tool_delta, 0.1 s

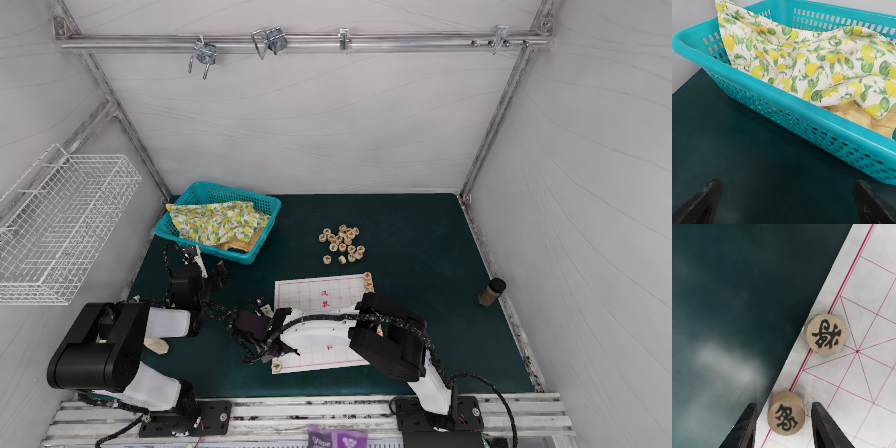R -161 847 299, -19 93 31, 86 0 52, 38. L -391 793 496, -23 42 88, 97 -1 26, 93. Camera 872, 0 77 64, 100 0 0

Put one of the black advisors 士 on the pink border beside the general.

R531503456506509504496 L500500500
